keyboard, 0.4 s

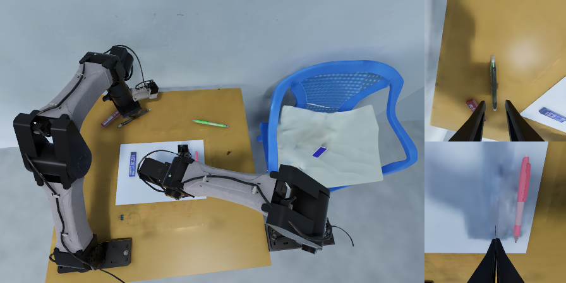R -53 700 122, -1 99 15, 100 -1 8, 2. L -253 683 370, 0 100 1, 56 1 -83, 34. Camera 729, 4 93 36, 100 -5 0

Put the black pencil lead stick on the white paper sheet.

R> x2 L> s1
